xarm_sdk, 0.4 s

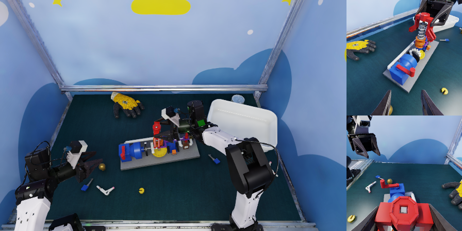R 362 4 203, -1 98 -17, 100 1 2, 63. L 233 234 198, 65 -66 -38, -71 -70 -1, 42. Camera -125 -58 883, 64 -1 -77, -1 -100 0
right.set_servo_cartesian([361.9, 4.0, 202.9, 174.0, -79.9, 96.6])
right.set_gripper_position(554)
left.set_servo_cartesian([232.8, 234.5, 197.8, -178.6, -67.8, -46.8])
left.set_gripper_position(372)

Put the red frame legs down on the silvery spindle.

right.set_servo_cartesian([362.1, 1.2, 186.5, 178.4, -79.6, 91.8])
right.set_gripper_position(194)
left.set_gripper_position(368)
